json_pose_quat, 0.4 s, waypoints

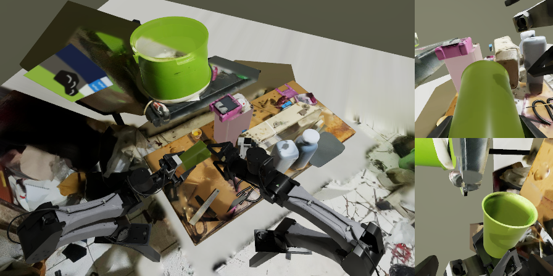R 214 -33 281, 54 80 -27, -14 -24 -96, 92. L 219 63 226, 66 -75 0, -73 -64 -23, 65. Camera -190 -31 993, 55 3 -83, 5 -100 0
{"right": {"position": [0.214, -0.033, 0.281], "rotation": [0.575, -0.765, 0.227, -0.180], "gripper": 0.092}, "left": {"position": [0.219, 0.063, 0.226], "rotation": [0.216, 0.608, -0.363, 0.672], "gripper": 0.065}}

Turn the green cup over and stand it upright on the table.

{"right": {"rotation": [0.577, -0.765, 0.226, -0.176]}, "left": {"position": [0.220, 0.065, 0.249], "rotation": [0.220, 0.589, -0.349, 0.694], "gripper": 0.024}}
